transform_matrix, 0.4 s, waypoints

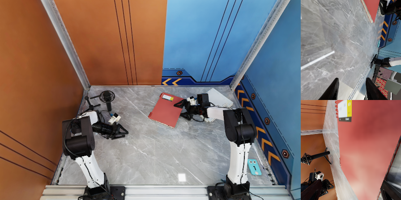R 482 -109 55, 35 78 -51, -20 -47 -86, 94. L 297 231 74, 2 -84 -54, 0 -54 84, 45. Camera -111 77 890, 63 0 -77, 0 -100 0
right matrix: 0.913 -0.203 0.355 0.482 -0.408 -0.466 0.785 -0.109 0.006 -0.861 -0.508 0.055; gripper: 0.094
left matrix: 1.000 0.002 0.017 0.297 0.016 -0.542 -0.840 0.231 0.008 0.840 -0.542 0.074; gripper: 0.045

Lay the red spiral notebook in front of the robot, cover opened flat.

right matrix: 0.906 -0.206 0.371 0.488 -0.424 -0.477 0.770 -0.111 0.018 -0.855 -0.519 0.047
left matrix: 1.000 0.003 0.014 0.297 0.013 -0.543 -0.840 0.231 0.005 0.840 -0.543 0.074
